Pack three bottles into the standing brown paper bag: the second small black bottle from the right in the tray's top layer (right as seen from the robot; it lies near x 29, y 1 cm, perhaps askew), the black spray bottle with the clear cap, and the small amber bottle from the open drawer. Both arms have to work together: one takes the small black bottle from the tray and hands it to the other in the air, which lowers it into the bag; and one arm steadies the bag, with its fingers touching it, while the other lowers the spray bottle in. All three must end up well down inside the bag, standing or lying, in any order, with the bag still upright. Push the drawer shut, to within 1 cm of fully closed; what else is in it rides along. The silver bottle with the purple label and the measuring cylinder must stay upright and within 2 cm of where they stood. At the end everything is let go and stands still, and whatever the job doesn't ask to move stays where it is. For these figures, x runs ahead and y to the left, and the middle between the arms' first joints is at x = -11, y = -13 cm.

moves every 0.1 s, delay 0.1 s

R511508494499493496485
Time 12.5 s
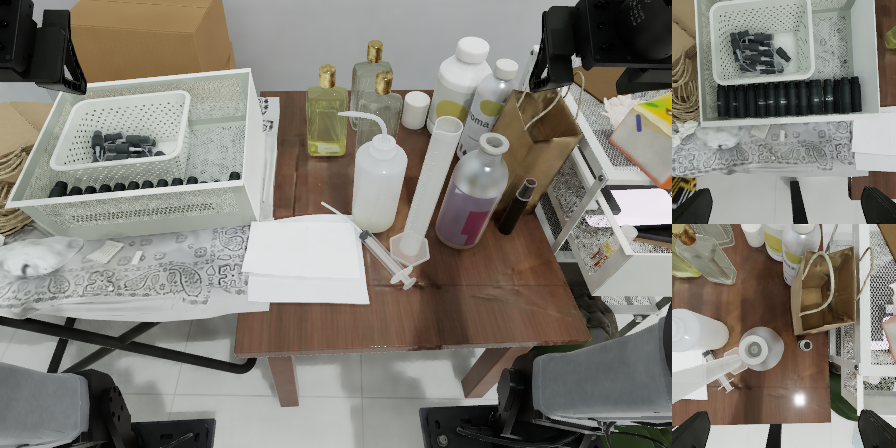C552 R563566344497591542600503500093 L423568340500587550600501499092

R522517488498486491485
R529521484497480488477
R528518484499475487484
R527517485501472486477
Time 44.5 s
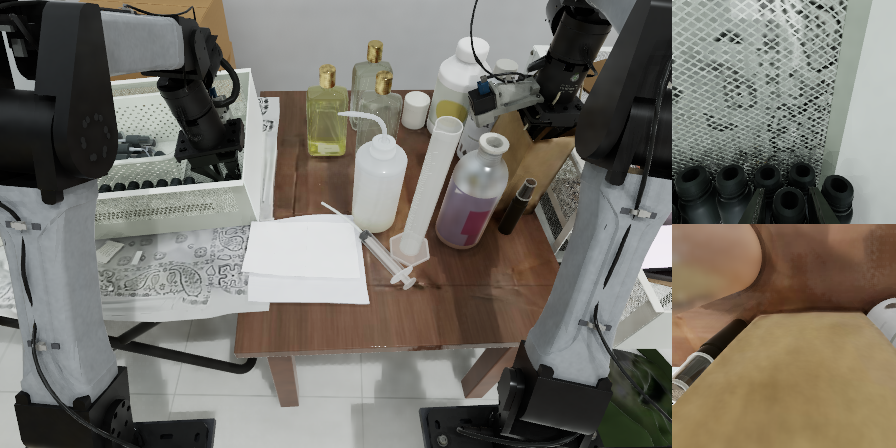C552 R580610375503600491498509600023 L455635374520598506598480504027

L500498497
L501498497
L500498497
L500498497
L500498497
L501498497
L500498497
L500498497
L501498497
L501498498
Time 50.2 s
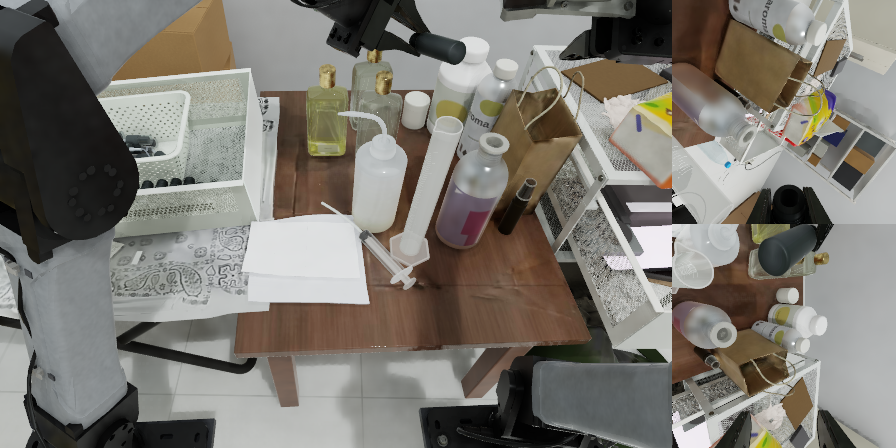C552 R559551348491574567502433574042 L529568365582554517543421544021

R495495496 L534506498482503489490
R495495496 L531501500484503489490
R495495495 L530500501485504489490
R495495495 L522499501489503492490
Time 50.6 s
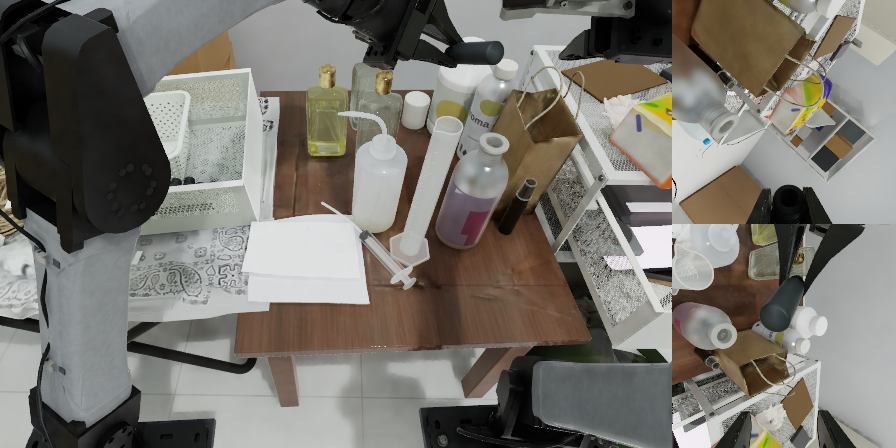C552 R559551348491574567503433574042 L540570363588547507536425556021

R495495496 L518498501490503493490
R495495496 L517496502492503493490
R495495496 L518496503493503493490
R495495495 L516499502493503494490
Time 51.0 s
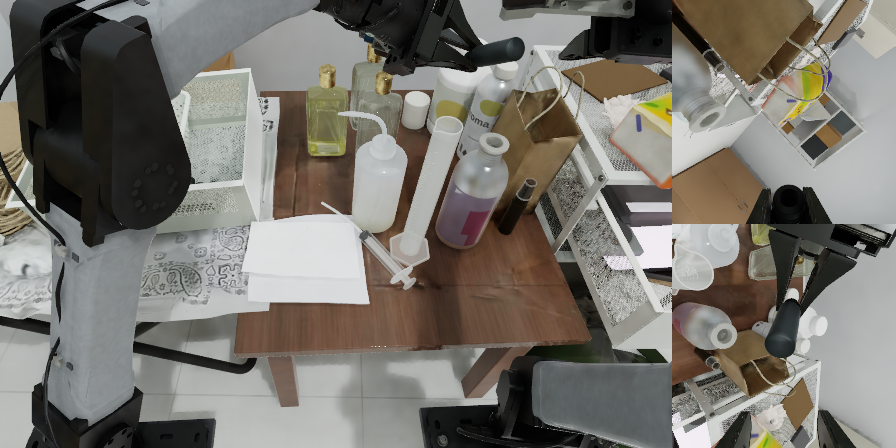C552 R559551348491574567503433574042 L545570362591542501533429562021

R496495495 L514499503494503495490
R497495496 L513498503495503495490
R497495496 L512498504496503495490
R497495496 L513498503496503495490
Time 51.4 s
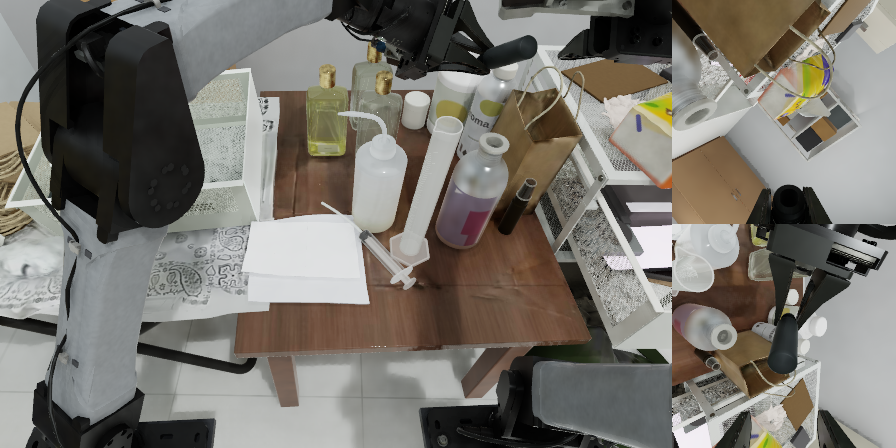C552 R559551348491574567503433574042 L549570361592539497531432566021

R497495496 L510498504497503496490
R497495496 L507498504498502497490
R497495497 L505498504499502497490
R497495497 L504498504
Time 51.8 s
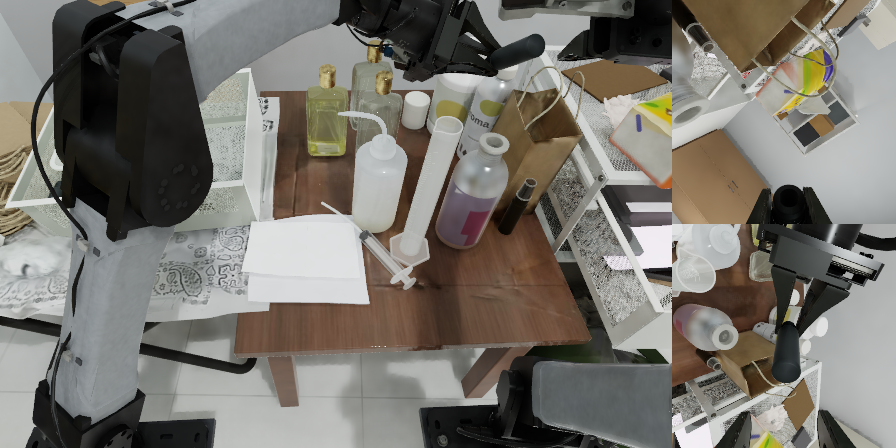C552 R559551348491574567503433574042 L551570361593537494531434568021

R497495497 L504499504
R497495497 L503499505
R497495498 L503500505
R497495498 L503500505
R498495498 L503500505
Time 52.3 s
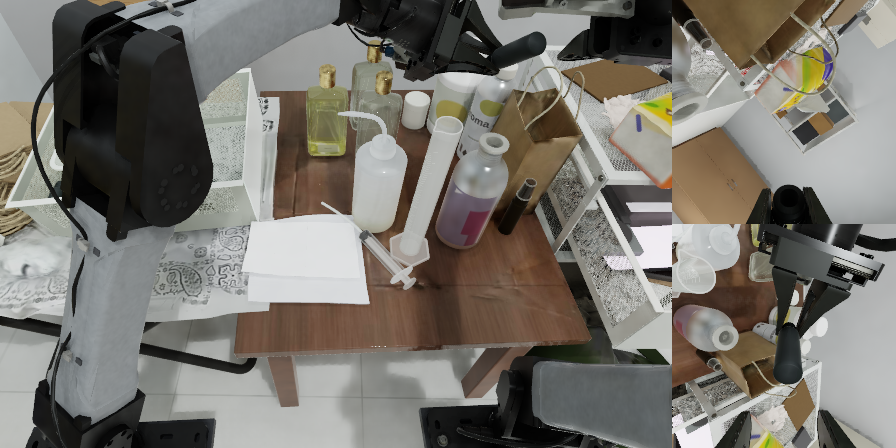C552 R559551348491574567504433574042 L551570361593536494530434568021

R498496498 L503500505
R498495498 L503500505
R498495498 L503500505
R498496499 L502500505
R498496499 L501499503
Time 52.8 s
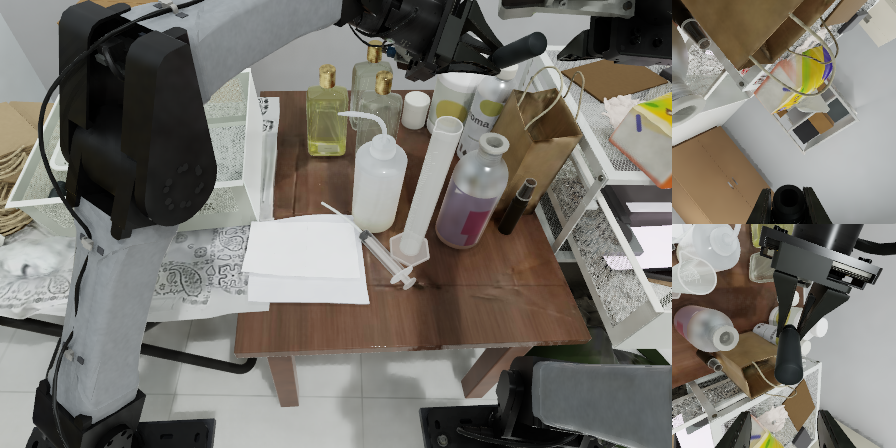C552 R558551347490574567504433574042 L552570361593536493530434568021

R498496499 L500498502
R498496499 L499498502
R498496499 L499498502
R499496499 L499498502
